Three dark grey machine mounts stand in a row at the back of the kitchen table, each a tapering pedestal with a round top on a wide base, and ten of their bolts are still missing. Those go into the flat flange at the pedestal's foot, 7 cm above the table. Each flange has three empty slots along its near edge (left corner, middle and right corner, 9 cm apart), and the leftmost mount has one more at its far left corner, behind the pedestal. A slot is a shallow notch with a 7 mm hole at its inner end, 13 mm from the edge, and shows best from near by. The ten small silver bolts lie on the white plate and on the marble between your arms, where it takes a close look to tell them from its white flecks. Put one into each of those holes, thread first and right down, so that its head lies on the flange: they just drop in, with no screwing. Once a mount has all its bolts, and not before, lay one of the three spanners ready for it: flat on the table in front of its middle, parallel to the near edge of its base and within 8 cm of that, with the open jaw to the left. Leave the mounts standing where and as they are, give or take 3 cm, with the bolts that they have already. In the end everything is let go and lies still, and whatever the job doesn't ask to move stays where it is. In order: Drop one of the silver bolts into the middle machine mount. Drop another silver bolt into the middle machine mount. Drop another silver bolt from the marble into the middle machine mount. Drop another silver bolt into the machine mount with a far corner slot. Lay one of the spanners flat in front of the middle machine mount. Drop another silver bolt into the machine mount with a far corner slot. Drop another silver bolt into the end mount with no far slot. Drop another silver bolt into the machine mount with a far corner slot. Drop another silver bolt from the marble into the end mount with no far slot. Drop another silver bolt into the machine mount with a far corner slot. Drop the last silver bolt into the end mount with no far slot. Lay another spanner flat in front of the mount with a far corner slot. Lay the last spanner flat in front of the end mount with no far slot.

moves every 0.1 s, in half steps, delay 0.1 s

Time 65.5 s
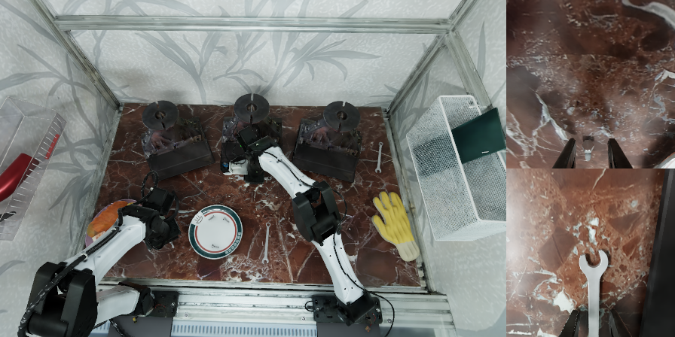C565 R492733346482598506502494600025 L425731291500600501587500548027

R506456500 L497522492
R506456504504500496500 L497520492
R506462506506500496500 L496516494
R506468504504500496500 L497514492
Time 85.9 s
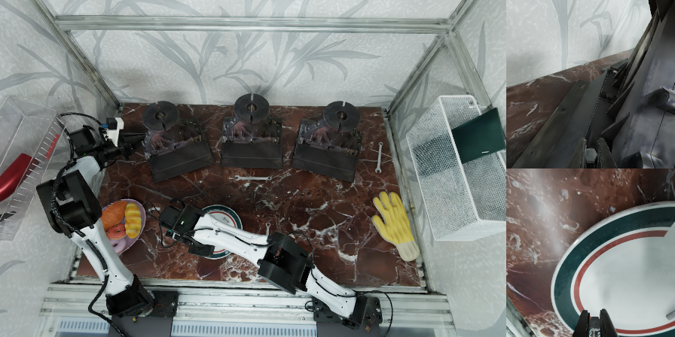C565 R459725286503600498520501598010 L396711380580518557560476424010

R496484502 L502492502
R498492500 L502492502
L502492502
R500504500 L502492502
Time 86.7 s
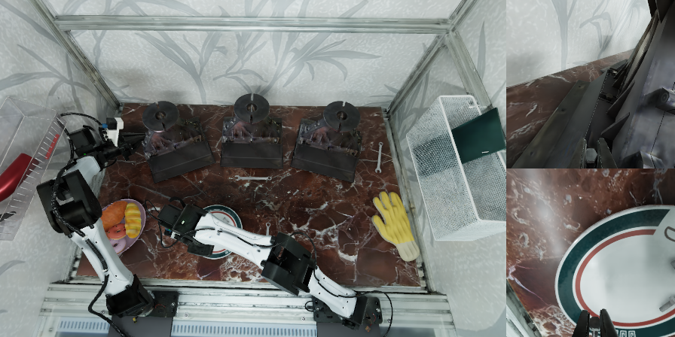C565 R459722286501600499520501598010 L396711380580517557560476423010

R500504500 L500492502
R500504500 L500492502
R500504500 L500494502
R500504500 L500494502
R500504500 L500472504
R500504500 L498450506
R500504500 L498450506
R500504500 L498452506
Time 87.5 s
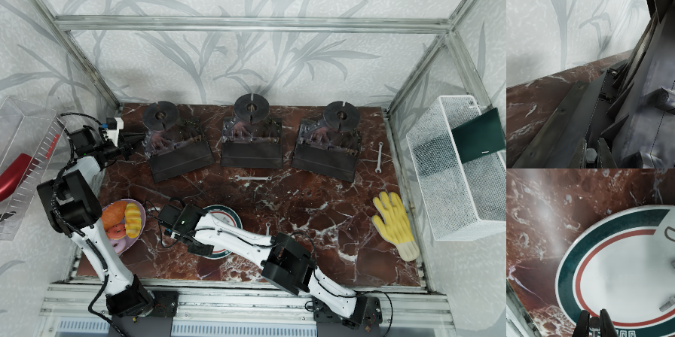C565 R459722286501600499520501598010 L396711380581517557559475423010

R500504500 L498454506
R500504500 L498456506506500504491
R500504500 L496458504506500504491
R500504500 L496460504508500505491
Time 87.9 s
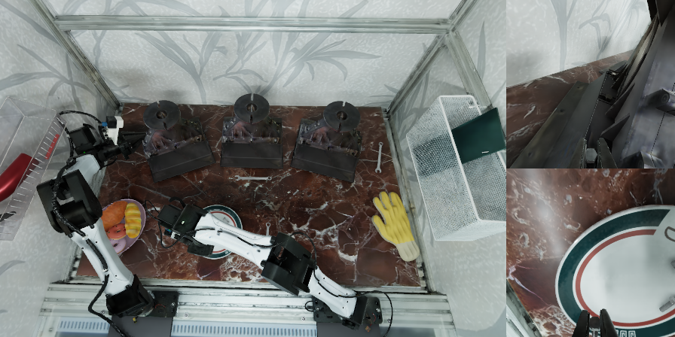C565 R459722286501600499520501598010 L397710380581517556559474423010

R500504500 L494466502508498505491
R500504500 L494472502508498505491
R500504500 L490480501506498502491
L492494501
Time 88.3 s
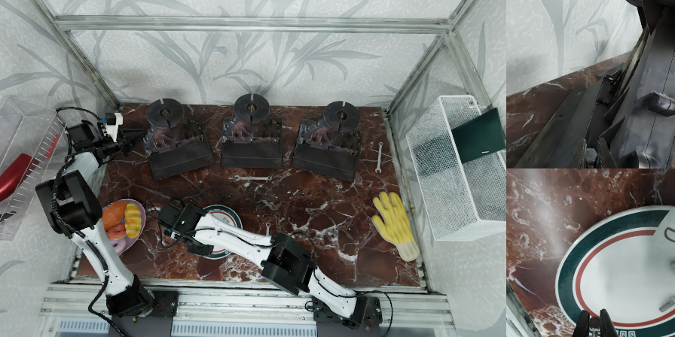C565 R459722286501600499520501598010 L398702380582516556558479421010

R500504500 L490522501
L492546499490494497491
L492550499488494497491
L500500500500500500491
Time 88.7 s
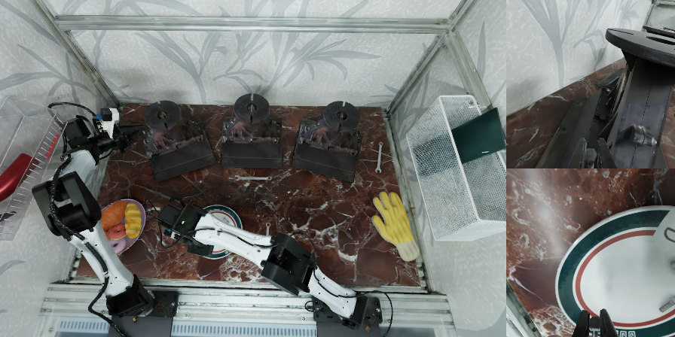C565 R459722286501600499520501598010 L397699381582514556558482420010

L500500500
hold
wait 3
L500500500
hold
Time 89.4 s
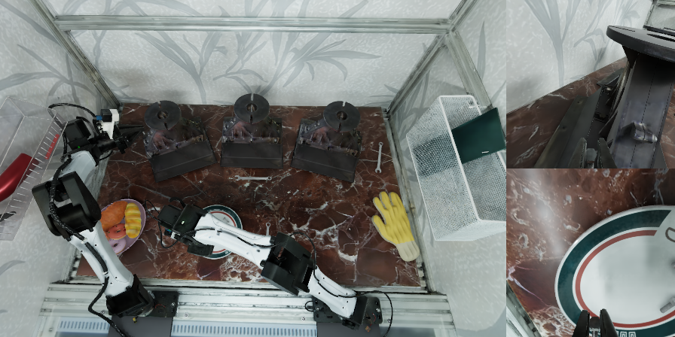C565 R459723286501600499520501598010 L397700381582514556558482420010

hold
hold
hold
hold
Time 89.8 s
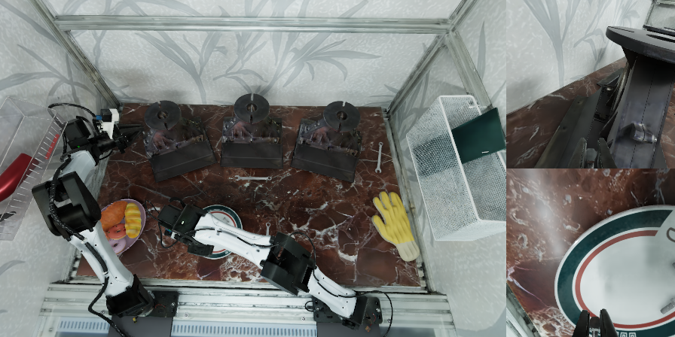C565 R459723286501600499520501598010 L397699381582514556558483420010

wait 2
L498512504
L497520508
L495528510
L498534506
L500534500
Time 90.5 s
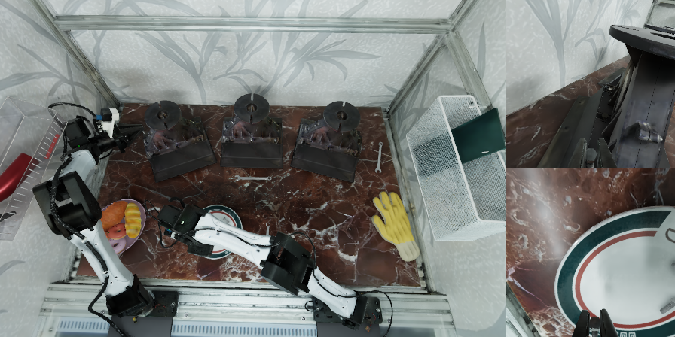C565 R458723286501600499520501598010 L397701382582514556558482420010

L502530498
L502528498
L504536496
L504536494
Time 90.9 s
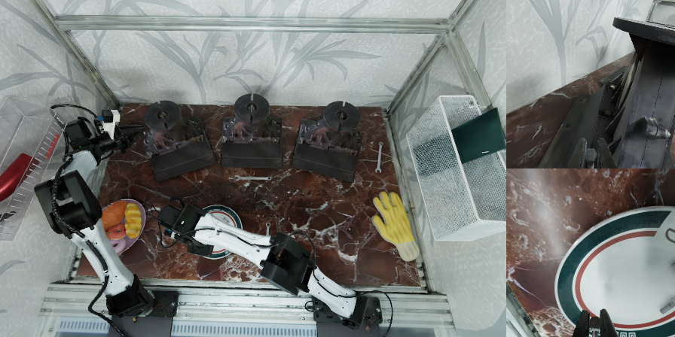C565 R458723286501600499520501598010 L397702382582514556558484420010

L504534494
L504528494
L504524494
L504524494
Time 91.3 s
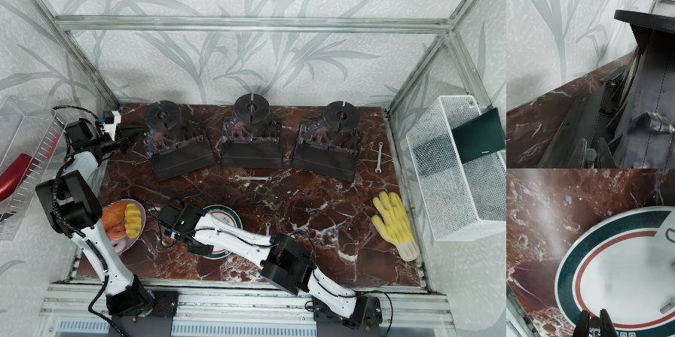C565 R458723286501600499520501598010 L397703382582514556558484420010

L504524494
L504522496
L502514498
L502506498
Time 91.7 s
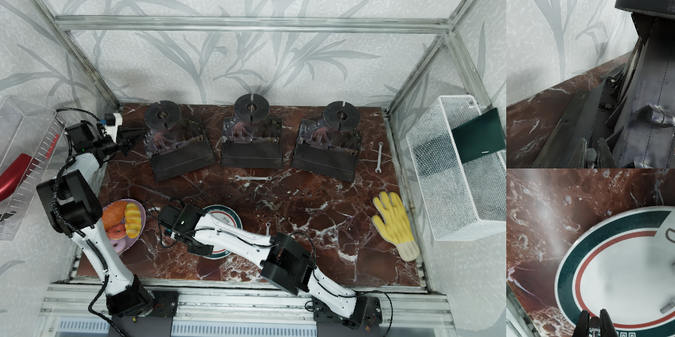C565 R458723286501600499520501598010 L397707381582514556558483420010

hold
hold
hold
L502496500
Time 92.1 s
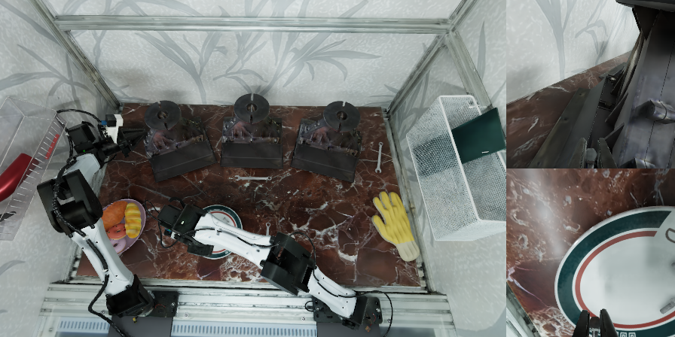C565 R458723286501600499520501598010 L397707381582514556558483420010

L502496500
L500496500
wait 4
L502502498
L504508496
L504508496
L504510498
L502508500
L500510500
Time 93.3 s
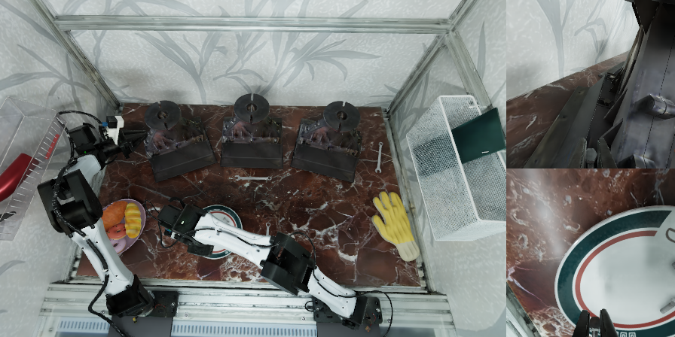C565 R458723286501600499520501598010 L397708381582514556558482420010

L500512498
L500512498
L500510500
L498508500
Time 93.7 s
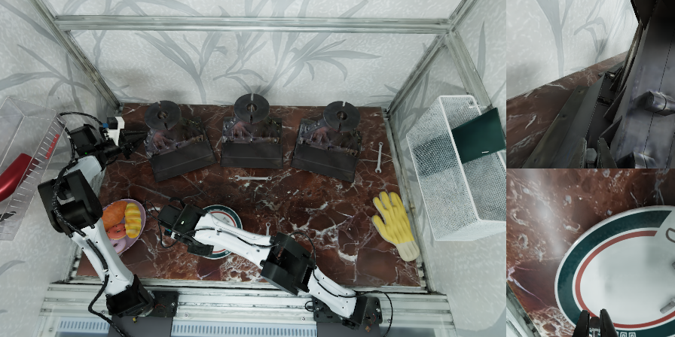C565 R458723286501600499520501598010 L398709380582514556558483420010

L498506502
L500506502
L500506502
L500506502
L498506500
L500506500
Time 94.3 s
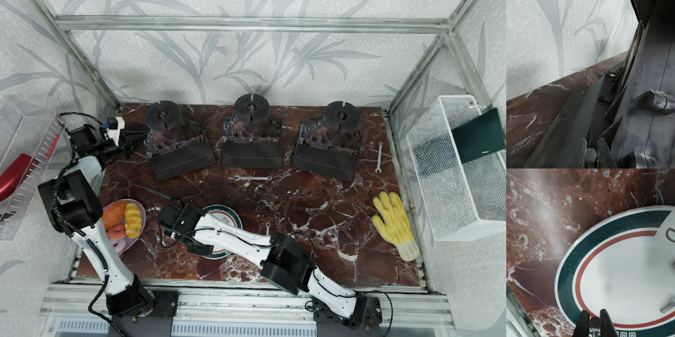C565 R458723286501600499520501598010 L397710380582514556558483420010

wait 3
L500502500
L502504500
L500504502500498500514
L500504504500498500506
L496498504500500500508
